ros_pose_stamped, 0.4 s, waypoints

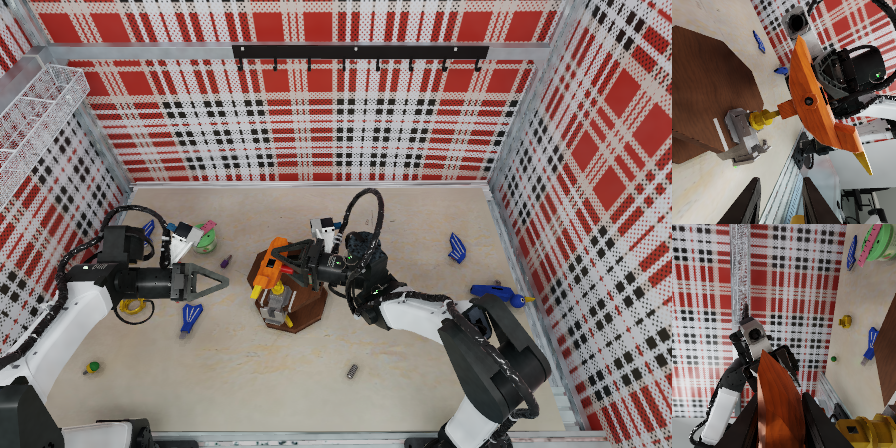R 314 44 243, 26 97 -1, 5 -2 -100, 29. L 264 149 229, 17 -94 -28, -44 -33 84, 29. Camera -124 -61 876, 64 -1 -77, -1 -100 1
right_pose: {position: {x: 0.3136, y: 0.0440, z: 0.2427}, orientation: {x: -0.707, y: 0.074, z: -0.108, w: 0.695}}
right_gripper: {position: 0.0293}
left_pose: {position: {x: 0.2642, y: 0.1494, z: 0.2295}, orientation: {x: 0.790, y: -0.132, z: 0.202, w: 0.564}}
left_gripper: {position: 0.0285}

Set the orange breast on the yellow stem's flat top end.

right_pose: {position: {x: 0.3131, y: 0.0436, z: 0.2382}, orientation: {x: -0.710, y: 0.074, z: -0.108, w: 0.692}}
right_gripper: {position: 0.0000}
left_pose: {position: {x: 0.2643, y: 0.1494, z: 0.2293}, orientation: {x: 0.790, y: -0.131, z: 0.202, w: 0.564}}
left_gripper: {position: 0.0284}
